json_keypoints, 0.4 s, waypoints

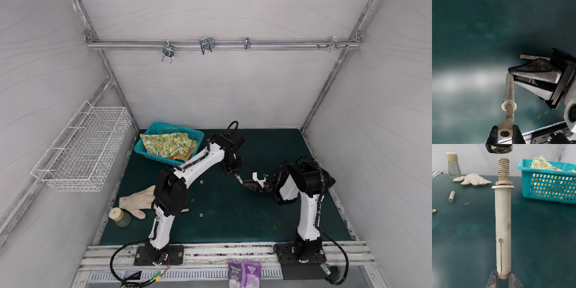R 304 -89 58, 16 98 -10, 99 -15 6, 10. L 302 -36 160, 2 -33 -95, 4 -94 33, 12. Camera -126 68 882, 65 -2 -76, -2 -100 1
{"right": {"points": [285.6, -207.1, 69.7, 289.6, -86.9, 57.2, 319.3, -91.4, 59.1]}, "left": {"points": [299.6, 3.0, 273.1, 302.6, -51.2, 164.9, 301.4, -21.1, 154.5]}}

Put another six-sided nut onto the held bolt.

{"right": {"points": [285.4, -207.1, 69.0, 294.5, -87.6, 57.0, 314.3, -90.7, 58.2]}, "left": {"points": [302.0, 3.2, 275.9, 303.8, -48.3, 167.1, 302.9, -29.5, 160.1]}}
